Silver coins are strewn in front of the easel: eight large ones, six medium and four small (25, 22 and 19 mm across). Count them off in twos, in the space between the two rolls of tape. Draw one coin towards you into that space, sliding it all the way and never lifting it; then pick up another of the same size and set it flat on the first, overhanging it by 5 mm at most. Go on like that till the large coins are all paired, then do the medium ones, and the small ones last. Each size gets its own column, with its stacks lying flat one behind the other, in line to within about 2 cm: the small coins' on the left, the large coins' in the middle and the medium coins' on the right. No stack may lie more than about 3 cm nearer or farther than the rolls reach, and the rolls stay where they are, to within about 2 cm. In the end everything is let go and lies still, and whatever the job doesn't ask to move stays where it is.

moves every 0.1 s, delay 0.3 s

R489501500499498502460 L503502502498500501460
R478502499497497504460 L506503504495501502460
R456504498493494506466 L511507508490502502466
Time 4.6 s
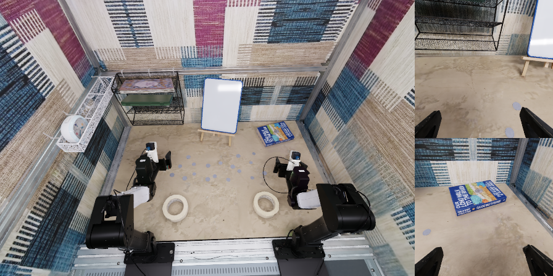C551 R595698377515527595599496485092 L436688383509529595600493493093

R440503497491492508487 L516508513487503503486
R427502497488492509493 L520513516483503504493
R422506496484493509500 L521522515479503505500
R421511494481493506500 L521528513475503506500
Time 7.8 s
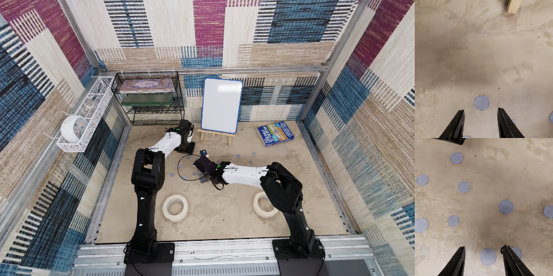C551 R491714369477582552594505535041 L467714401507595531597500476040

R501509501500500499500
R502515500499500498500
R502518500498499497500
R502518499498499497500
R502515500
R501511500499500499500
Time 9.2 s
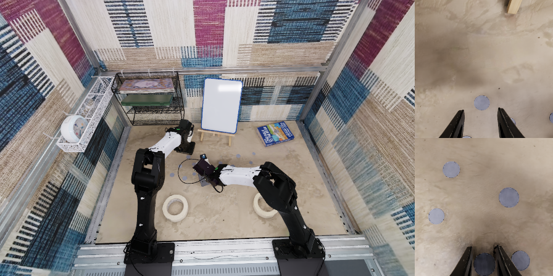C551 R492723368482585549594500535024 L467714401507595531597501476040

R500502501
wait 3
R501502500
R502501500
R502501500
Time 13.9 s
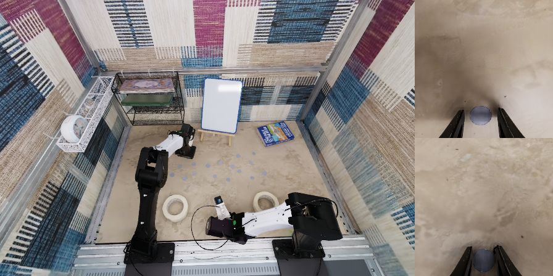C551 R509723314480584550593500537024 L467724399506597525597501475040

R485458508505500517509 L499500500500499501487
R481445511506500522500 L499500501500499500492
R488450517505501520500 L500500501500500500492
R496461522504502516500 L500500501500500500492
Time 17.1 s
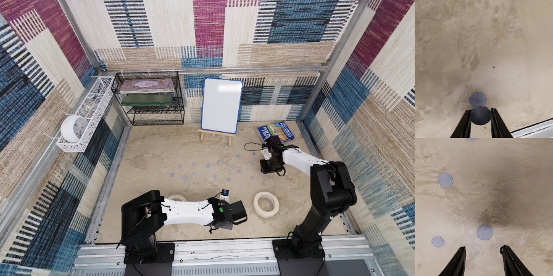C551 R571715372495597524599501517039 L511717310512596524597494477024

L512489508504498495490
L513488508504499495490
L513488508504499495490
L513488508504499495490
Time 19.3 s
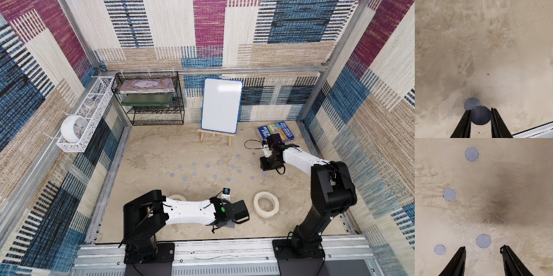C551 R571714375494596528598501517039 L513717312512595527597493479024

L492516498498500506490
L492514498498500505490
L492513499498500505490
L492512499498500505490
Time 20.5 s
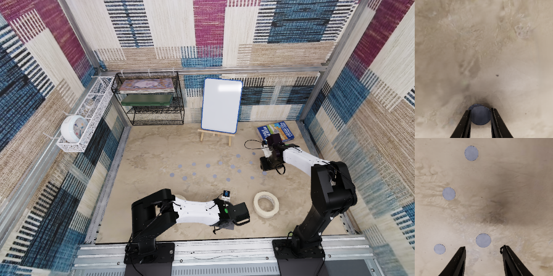C551 R571714375494596528598501517039 L512722311507596526598499478024

L498502499
hold
hold
hold
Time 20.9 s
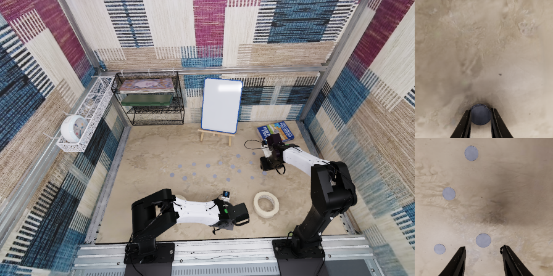C551 R571714375494596528598501517039 L511723311506597526597500478024

hold
L500500500500499500514
L500500500500499500513
L500500500500499500510
hold
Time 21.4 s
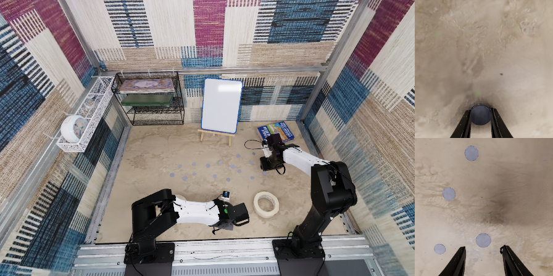C551 R571714375494596528598501517039 L511723311506597525597500478027

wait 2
L505489502501500496500
L508478503502500492500
L510468505503499488500
L511459508504498485500
L503465512505496487512
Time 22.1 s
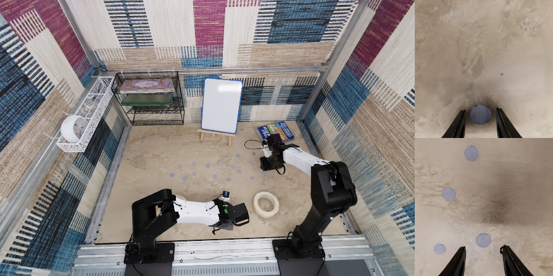C551 R571714375494596528598501517039 L511723311506597526597500478036

L496475516504494491512
L481487529505488494507
L470491541506482496500
L459490554509477496500
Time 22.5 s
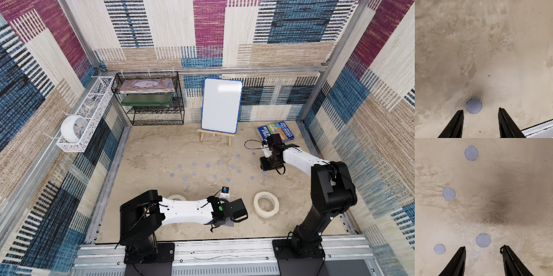C551 R571714375494596528598501517039 L512713314516594529597489481048

L456488561511474496500
L454487565513473497500
L453487566513472498500
L451488565513472500500
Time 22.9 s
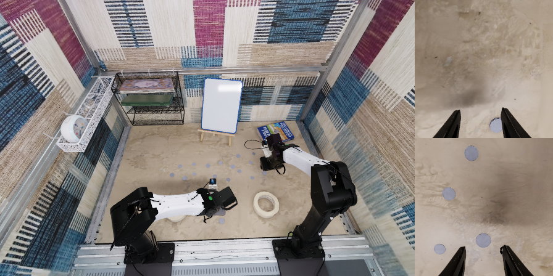C551 R571714375494596528598501517039 L499714328509593535599489503048

L450488564513473501500
L450490564512473503500
L451491565511473504500
L458492561510475504500
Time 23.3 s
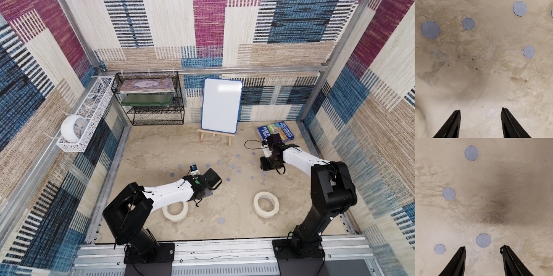C551 R571714375494596528598501517039 L482713348496590544594488532048

L461494554509478505500
L471501539505484505500
L478507527502488506500
L488505515501494505500
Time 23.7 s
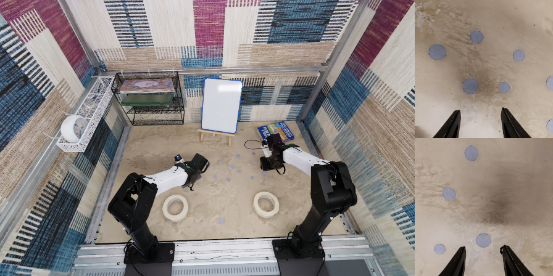C551 R571714375494596528598501517039 L466714365480587545582490557048

L495502509502497504500
L497499505502498503500
L497499505502498503500
L498502504501499503500
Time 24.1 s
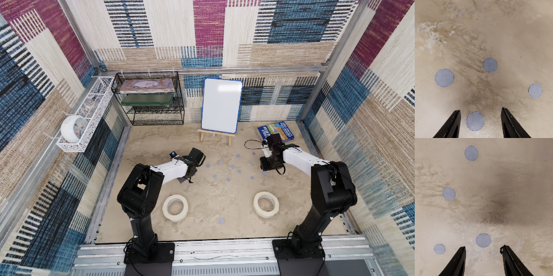C551 R571714375494596528598501517039 L461719370472587541577494563048

L498502504500499503500
L498502504501499503500
L498502504501499503500
L498501504501499503500
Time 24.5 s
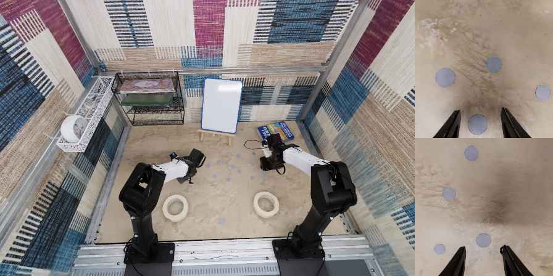C551 R571714375494596528598501517039 L461721369471587539577497564048

L498502504501500503500
L498500505501500503474
L498501504501500502474
L499500504501500502486
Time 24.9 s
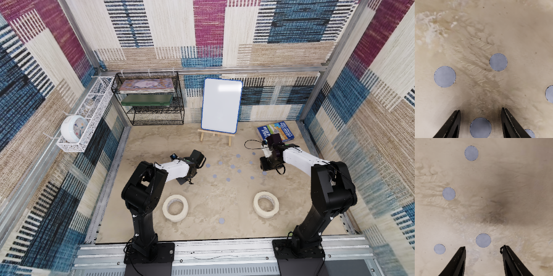C551 R571714375494596528598501517039 L460723369470588537577499564048

L500500504
L500500504
L500500504
L500500504
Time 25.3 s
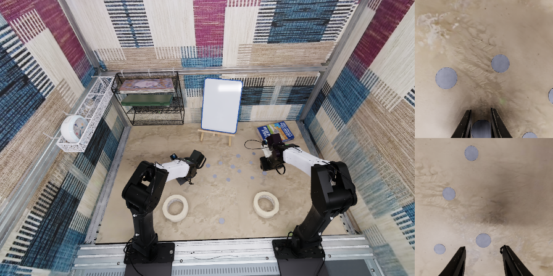C551 R571714375494596528598501517039 L460723369468587538576500564023

L500500503
L500500502
hold
hold
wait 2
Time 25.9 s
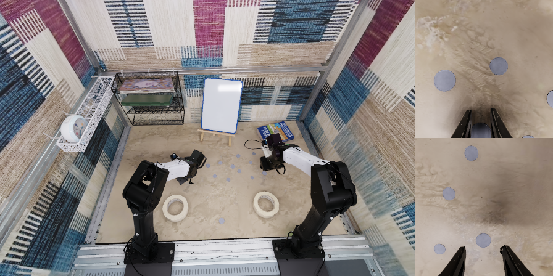C551 R571714375494596528598501517039 L460723370468586538576500565023

R500507498498500500500 L503502497
R501514496495500499500 L505503495
R501520495494500499500 L510503490
R501525493492500499500 L514503486
R501528492491500499500 L520503479
R501527492491500499500 L523504473498499499500
R501523493492500499500 L524504468498498499500
R501520494493500499500 L523504465497497500500
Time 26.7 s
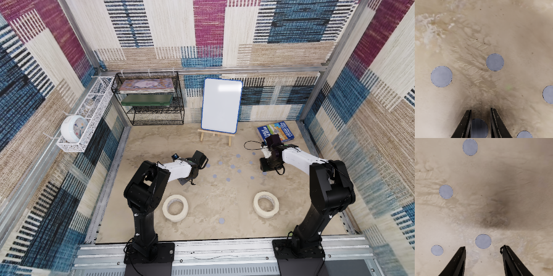C551 R571717374495597525598501517039 L464723369468586540577499564023

R501517495495500499500 L524504463496497500500
R501515495495500500500 L523504462496497500500
R500513496496500500500 L524504462496498500500
R500513496496500500500 L525504463496499500500
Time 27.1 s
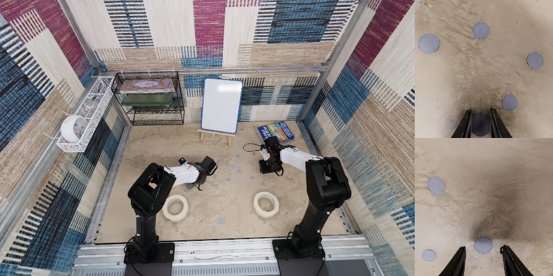C551 R571721373495598520598501517039 L473723362469585542577497563023

R500512496496500500500 L525504463496499500500
R500512496496500500500 L524504464495500500500
R501512496496500500500 L524504463495500500500
R500510497497500500500 L524504463495501500500
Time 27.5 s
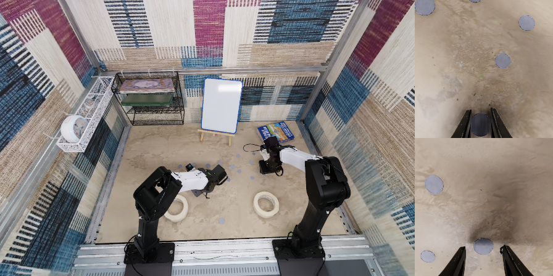C551 R571721373496598520598501517039 L482723353469585543579498562023

R500505498 L524504462495501500500
L523504463496502500500
L522504463496502500500
L521504463496502500500
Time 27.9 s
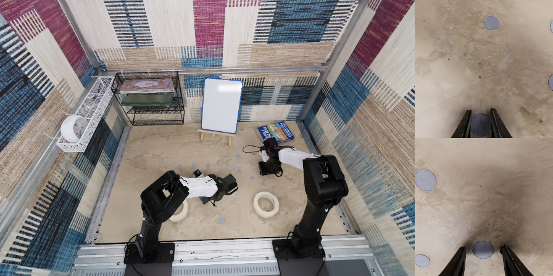C551 R571724372496598517598501517039 L492723344471585544581498559023

L522504462495502501500
L522503462495501501500
L518503464495501501500
L514503467495500501500
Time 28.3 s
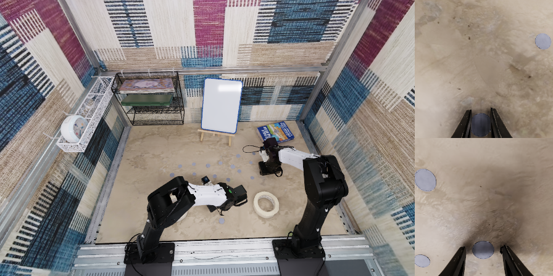C551 R571724372496598517598501517039 L501723336473585545584497554023

L508503473495500501500
L505502477496499501500
L502502481496499501500
L500502484496499501500
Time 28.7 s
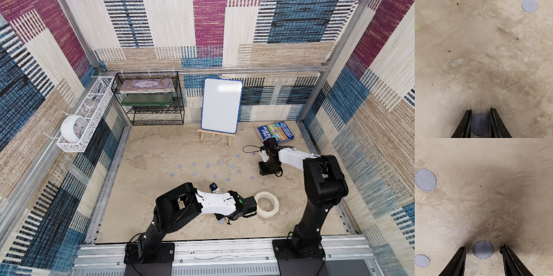C551 R571724372496598517598501517039 L508723328475585546586497551023

L498502487496499502500
L497502489496499502500
L496502490496499502500
L496502490496500502500
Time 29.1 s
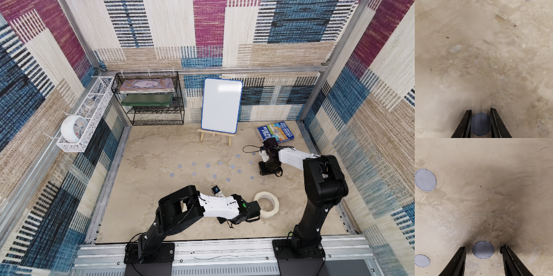C551 R571724372496598517598501517039 L509723326475585546586497552023

L496502490496500501500
L496502491496500501500
L496502493497499501500
L496501495
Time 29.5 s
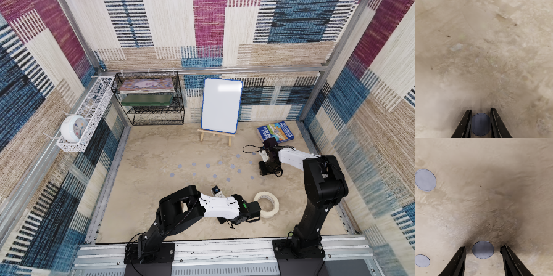C551 R571724372496598517598501517039 L510723325475586545586498552023

L497501496
L497501497
L498501498
L498501498
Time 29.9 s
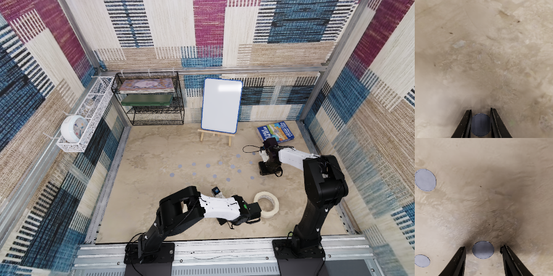C551 R571724372496598517598501517039 L509723324474586545585499552023

L498501498
L498501498
L498501499
L498501499
L499501499
L498501499
L499501499
L499501499
L499501499
R501501500500500500477 L503487503502500497517
R500501500500500500477 L507473508506500494517
R500501499499500500487 L510459512507500489509
R500501498499499500493 L513447517510501485500
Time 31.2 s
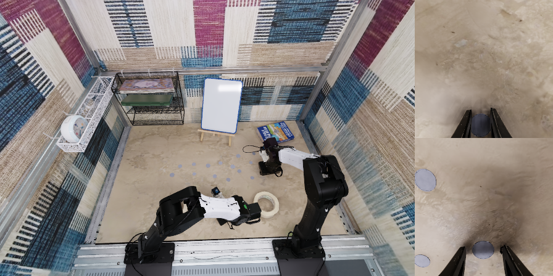C551 R571724372496598518599501517030 L509723323474586544585499552030

R500501499499500500493 L512448524511503485500
R500501499499500500493 L507457530512505489500
R499488502503500500490 L500473544512510495500
R499476506507500501490 L496482558513515498500
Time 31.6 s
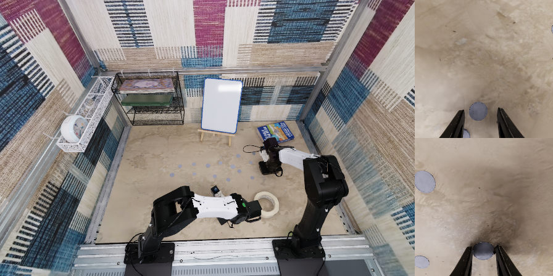C551 R572724372496598518599501517024 L511714323483589543585490553039

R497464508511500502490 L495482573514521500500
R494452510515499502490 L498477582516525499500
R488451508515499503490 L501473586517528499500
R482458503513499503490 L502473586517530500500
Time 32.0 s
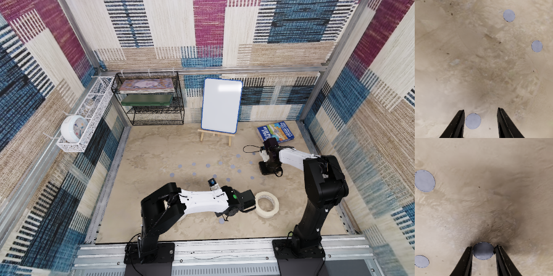C551 R572723372496598519599501517024 L506714333487588545589490545039

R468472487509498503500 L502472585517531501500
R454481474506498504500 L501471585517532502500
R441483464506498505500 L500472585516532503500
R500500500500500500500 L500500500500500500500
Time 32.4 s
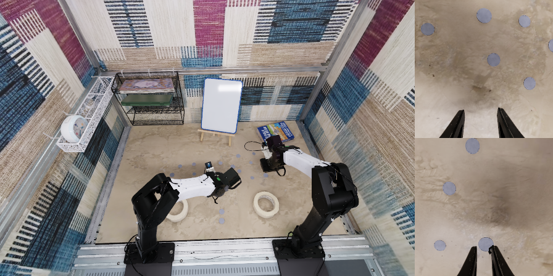C551 R568714371493596528598502518014 L502714355497587549597490522039

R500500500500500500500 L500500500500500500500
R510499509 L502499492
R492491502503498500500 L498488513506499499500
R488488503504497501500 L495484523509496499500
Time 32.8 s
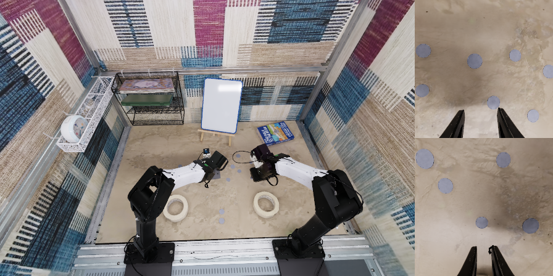C551 R562717363492597524598503520014 L500716361504589546599492508039

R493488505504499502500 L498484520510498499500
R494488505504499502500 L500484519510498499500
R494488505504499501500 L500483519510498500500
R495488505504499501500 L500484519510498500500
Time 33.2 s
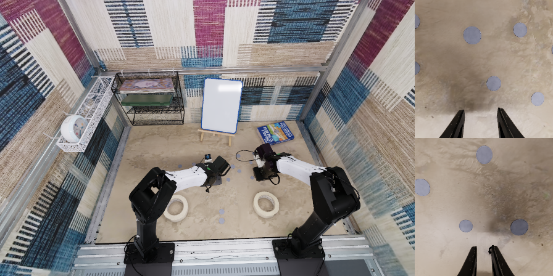C551 R561717362493597523598502522014 L499717360504590543599492508039

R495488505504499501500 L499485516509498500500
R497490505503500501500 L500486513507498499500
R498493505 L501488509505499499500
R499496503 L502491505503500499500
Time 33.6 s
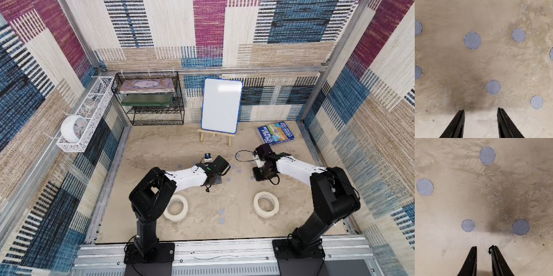C551 R560716362492597524597502523014 L499716362503588547599492508039

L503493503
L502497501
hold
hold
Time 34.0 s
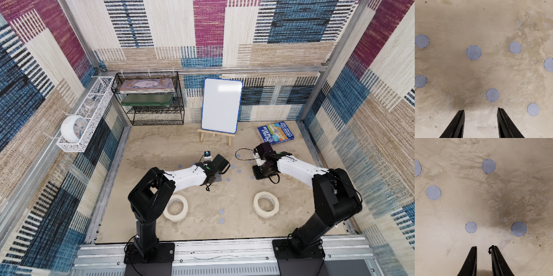C551 R559714364491596526597503523014 L499714365503586551599491509039

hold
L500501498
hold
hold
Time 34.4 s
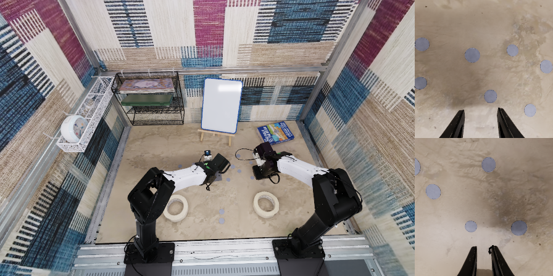C551 R559714364491596526597503523014 L499713365503586551599491509039

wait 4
R508497506502501500526 L500498508501503500500
R516493512504502500526 L500494517502506500500
R528493521504503500515 L499494536504513501500
R537493527505504500500 L500495552506519502500
R534501524502503499500 L502500558506523503500
R524513516498501499500 L504510556505525505500
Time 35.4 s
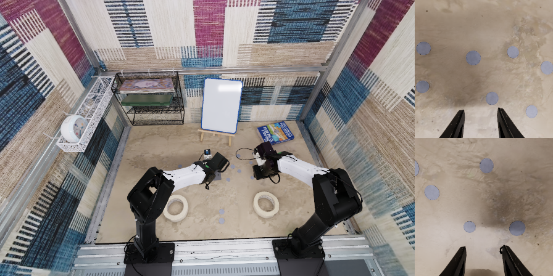C551 R562714365492596527598502521039 L498711369505585552600492505039

R512519507496498499500 L506522539501523506500
R506519502496498500500 L508528526499520505500
R504514500497498500500 L508527512498514504500
R502513501 L508523505498509502500
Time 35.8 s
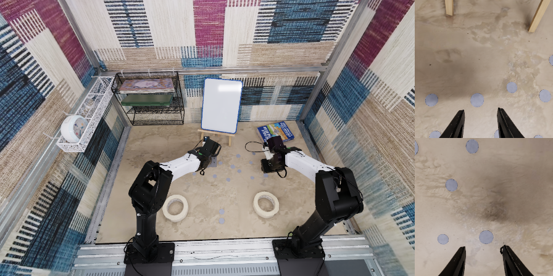C551 R571713371495596529599500516040 L495709387512582556599494487039

R502512501 L507518501498505501500
R502511501 L506517502498503500500
R502509501 L506516502
R502509501 L505516502
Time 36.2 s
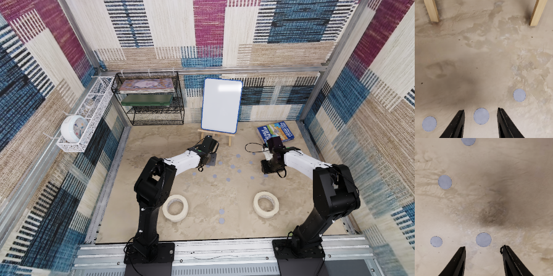C551 R572715371496596527599500517040 L496713389514584553597498477039

R502509500 L505515502
R502509500 L505513502
R502508500 L505514502
R502506499 L505514503
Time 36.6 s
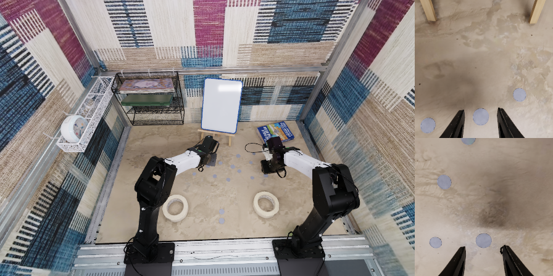C551 R572715371496596527599500517040 L496714389515584552597498476039

R501504498 L504512502
R500503497 L503507501
R500503497 L502500501
R501502497 L501497502
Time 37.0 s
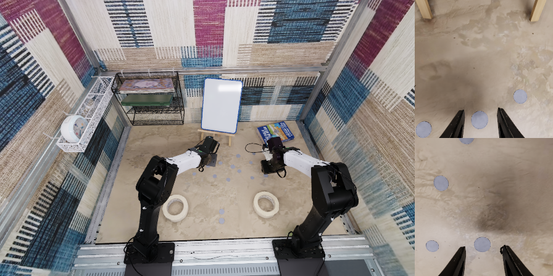C551 R572717372495596527598500517040 L497717389515585551597498476039

L500498501
hold
hold
hold
